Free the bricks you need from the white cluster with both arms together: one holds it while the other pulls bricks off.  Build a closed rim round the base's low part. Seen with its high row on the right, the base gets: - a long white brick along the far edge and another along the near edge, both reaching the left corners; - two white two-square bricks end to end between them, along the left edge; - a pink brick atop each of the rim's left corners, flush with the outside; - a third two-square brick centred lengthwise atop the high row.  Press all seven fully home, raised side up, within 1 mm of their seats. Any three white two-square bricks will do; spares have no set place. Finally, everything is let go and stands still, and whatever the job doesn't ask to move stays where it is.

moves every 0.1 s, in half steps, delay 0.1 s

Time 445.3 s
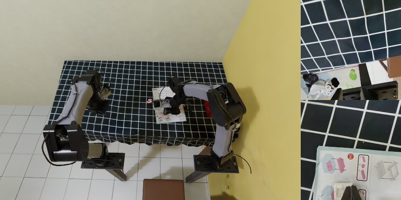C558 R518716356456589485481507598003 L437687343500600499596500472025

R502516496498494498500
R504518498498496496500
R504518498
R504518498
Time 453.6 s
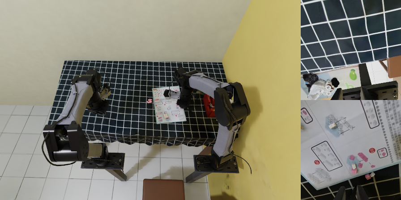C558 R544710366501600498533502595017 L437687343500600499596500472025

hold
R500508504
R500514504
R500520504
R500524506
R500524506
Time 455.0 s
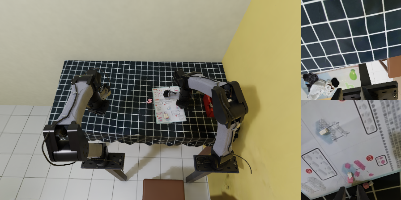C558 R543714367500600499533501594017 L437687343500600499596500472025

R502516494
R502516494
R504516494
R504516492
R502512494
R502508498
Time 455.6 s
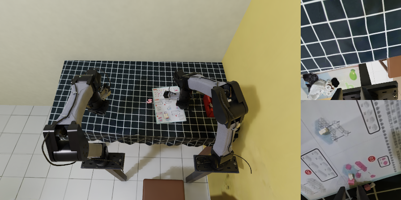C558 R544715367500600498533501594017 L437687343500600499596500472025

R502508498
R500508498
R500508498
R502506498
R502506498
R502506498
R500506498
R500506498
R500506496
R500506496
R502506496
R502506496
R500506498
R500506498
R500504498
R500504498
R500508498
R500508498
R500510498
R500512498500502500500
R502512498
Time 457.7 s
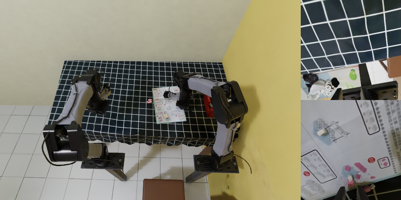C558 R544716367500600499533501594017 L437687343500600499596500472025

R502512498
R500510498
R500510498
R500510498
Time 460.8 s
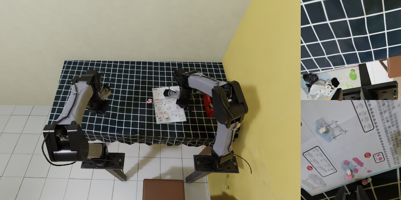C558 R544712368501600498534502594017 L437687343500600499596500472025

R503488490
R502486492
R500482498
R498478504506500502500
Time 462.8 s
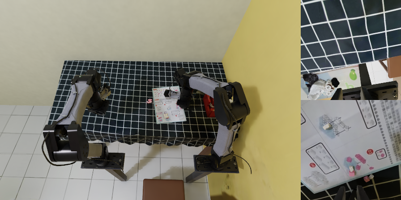C558 R544712366501600499534501594017 L437687343500600499596500472025

R498522502
R498524502
R498524502
R498524502
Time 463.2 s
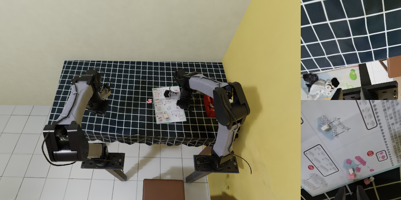C558 R544713367500600500534500594017 L437687343500600499596500472025

R498522500
R500522498
R500522498
R500522498
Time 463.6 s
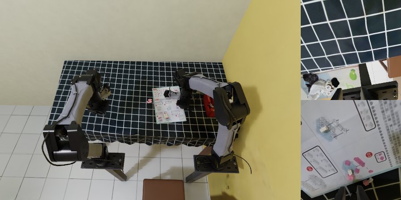C558 R544713367500600501534500594017 L437687343500600499596500472025

R500522498
R500520498
R500522498
R500520498
R500522498
R500522498
R500522498
R500522498
R500520498
R500520496
R500518496
R500514496
R500514498
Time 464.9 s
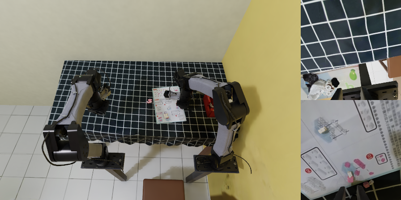C558 R544714367500600500534500594017 L437687343500600499596500472025

R500514496
R500514496
R500514496
R500512498
R500512498
R500510498
R500508498
R500506498
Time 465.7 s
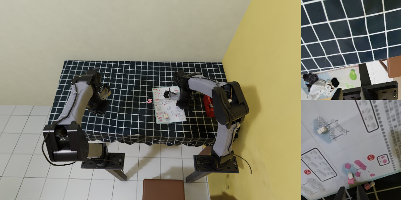C558 R544715367500600500534500594017 L437687343500600499596500472025

R500510498
R500512498
R500512498
R500514498
R498514500
R498514498
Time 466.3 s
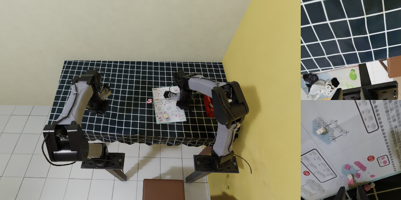C558 R544715367500600500534500594017 L437687343500600499596500472025

R500514498
R500512498
R500512498
R500510498
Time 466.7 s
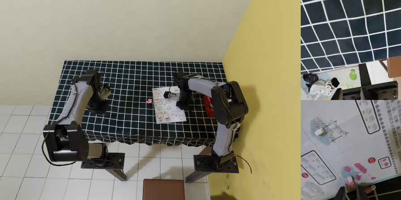C558 R544716367500600500534500594017 L437687343500600499596500472025

R500510498
R500510498
R500510498
R500510498
R500508498
R500508498
R500506498
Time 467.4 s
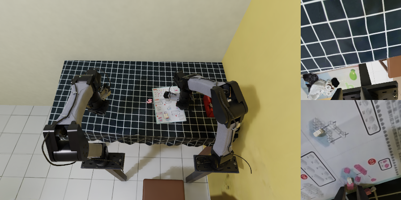C558 R544717367500600499534500594017 L437687343500600499596500472025

R500504498
R500504498
R502504500
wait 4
R500498500500500500490
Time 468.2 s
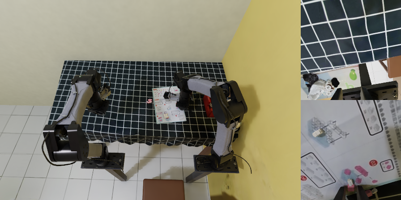C558 R544717367501600499534501594017 L437687343500600499596500472025

R498498500500500500490
R498498500
hold
hold
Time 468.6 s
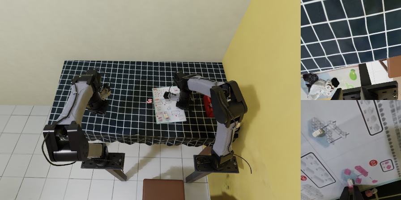C558 R544717367501600499535501594006 L437687343500600499596500472025

hold
R500462500
R500428500
R492424498500516500500
R484430493502532502500
R475446481502546500500
R465452474502552500500
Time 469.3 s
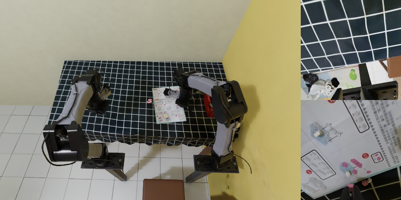C558 R543713367501600497543502590006 L437687343500600499596500472025

R453452475504554502500
R451452479506558502500
R449454481508560504500
R447456481508562504500
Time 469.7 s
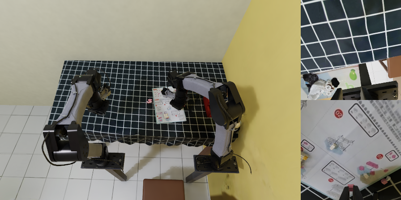C558 R537712363502600496564501577006 L437687343500600499596500472025

R445458479506562504500
R445460481506562504500
R447464481506560504500
R453470481504554502500
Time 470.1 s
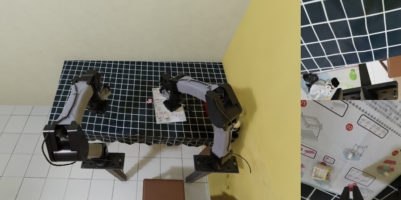C558 R529711360502600498583500556006 L437687343500600499596500472025

R461474484504546502500
R467478488502538502500
R475484489502530502500
R477488491500524502500
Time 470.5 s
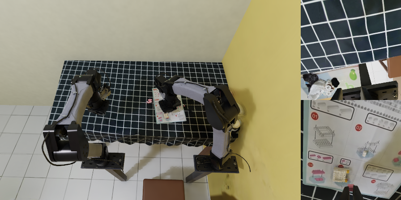C558 R523710357501600499593499537006 L437687343500600499596500472025

R477490491500520502500
R476492493500518502500
R474494493500516502500
R476492497502512502500
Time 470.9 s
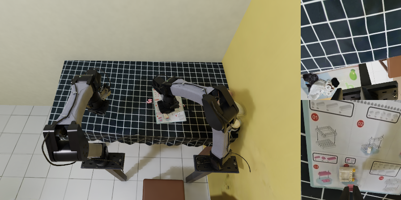C558 R521710355502600499596499527006 L437687343500600499596500472025

R480490501502508504500
R484486503502504504500
R486486505
R486486505
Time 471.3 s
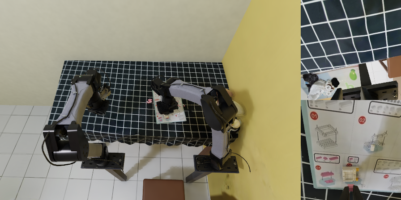C558 R520711354502600498597498522006 L437687343500600499596500472025

R486486505
R486486505
R488488503
R494494498
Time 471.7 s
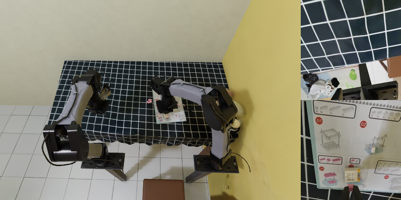C558 R519710356501600500598499522006 L437687343500600499596500472025

R498498494
R500500494
R500500494
R500500494
R500500494
R500500494
R502500496
R502500496
R502500496
R502500496
R502500496
R502500496
R502500496
hold
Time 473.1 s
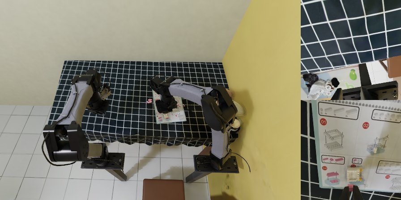C558 R519709355501600500598499522006 L437687343500600499596500472025

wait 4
R500506500
R498512500
R498518500
R498522500
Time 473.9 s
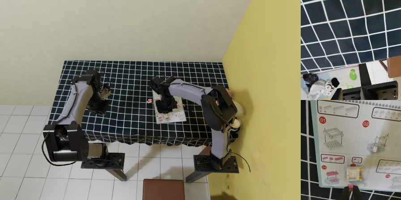C558 R519709355501600499598499522006 L437687343500600499596500472025

R496522500
R496524502
R496524502
R496526502
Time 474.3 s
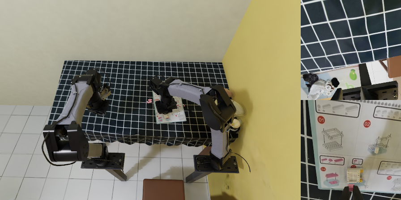C558 R519711355501600499597499522006 L437687343500600499596500472025

R498524500
R498524500
R498520500
R498518500
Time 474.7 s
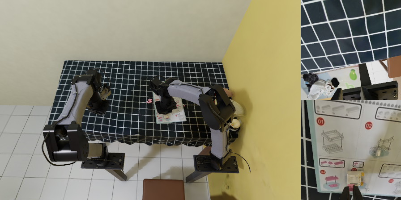C558 R518712355501600499597499522006 L437687343500600499596500472025

R500518498
R500518498
R500516498
R498516500
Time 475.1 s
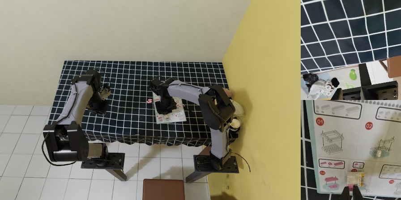C558 R518712355501600499597499522006 L437687343500600499596500472025

R498514500
R498516500
R498516500
R498514500
R498516500
R498514500
R498514500
R498514500
R498514500
R498514500
R500514500
R500510500
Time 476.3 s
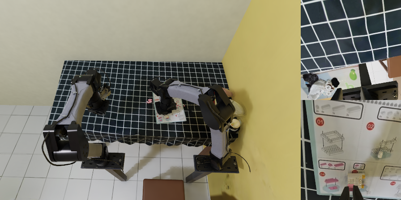C558 R518713355501600499597499523006 L437687343500600499596500472025

R500504502
hold
hold
hold
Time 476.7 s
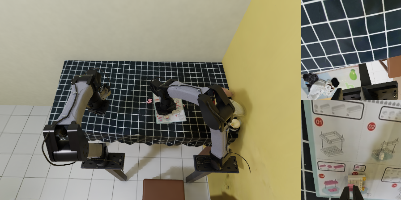C558 R518714355501600499597500523006 L437687343500600499596500472025

R500504500
R500506500
R500506500
R500506500
R500506500
R500506500
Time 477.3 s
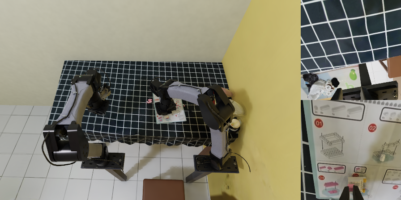C558 R518715355500600500597500522006 L437687343500600499596500472025

R502506498
R502506498
R502506498
hold
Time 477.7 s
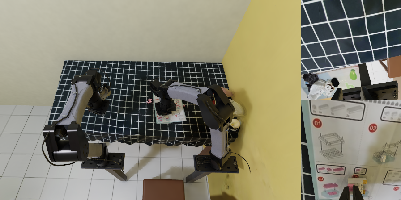C558 R518715355501600499597500522006 L437687343500600499596500472025

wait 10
R502504502
R502506502
R502508504502500498500
R502510504
R504510504
R504510502
R502510502
R502510502
R502510502
R502510502
R502510502
R502510502
R497506514506502500500
R495502522510502503500
R492500530512502503500
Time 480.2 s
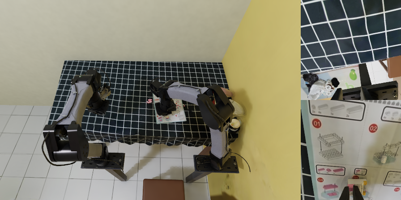C558 R518716355500600500598500522006 L437687343500600499596500472025

R493502524510500503500
R495502520508500502500
R497504514506500500500
R500504508504500500500
R502506502500500498500
R504506496498500498500
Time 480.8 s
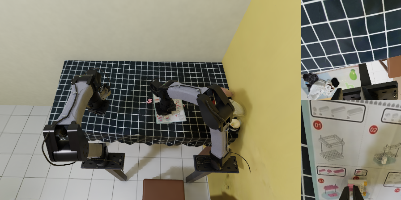C558 R518716355500600500598500522006 L437687343500600499596500472025

R504504496
R504504496
R504504496
R504504498
R504504498
R504504496
R504504498
R504504498
R504504496
R498494502500500500500
R494484508502500502500
R494484508502500502505
R491484510504500502505
R493484510
